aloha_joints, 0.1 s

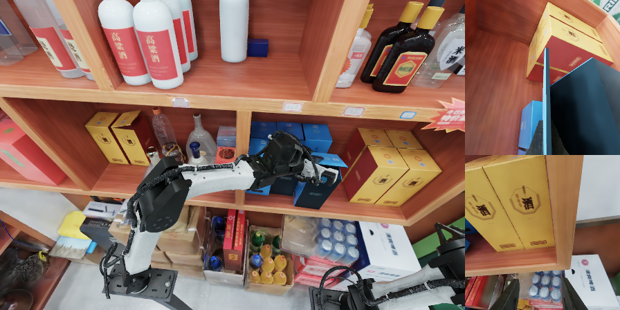R joints -81 95 54 -31 -70 -61, 205 -588 151, 94 5 -32, -1 -99 -16, 42. L joints -55 119 94 12 7 71, 344 -217 256, 45 -86 -23, -41 2 -91, 4. Camera -107 12 734, 68 7 -73, 11 -99 0
[-0.963, 2.068, 1.636, 0.201, 0.120, 1.237, 0.04, -1.416, 1.656, 0.944, -0.548, -1.219, -1.073, 0.45]

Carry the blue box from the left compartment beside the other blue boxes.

[-0.959, 2.109, 1.625, 0.191, 0.135, 1.233, 0.00, -1.416, 1.656, 0.944, -0.548, -1.219, -1.073, 0.45]
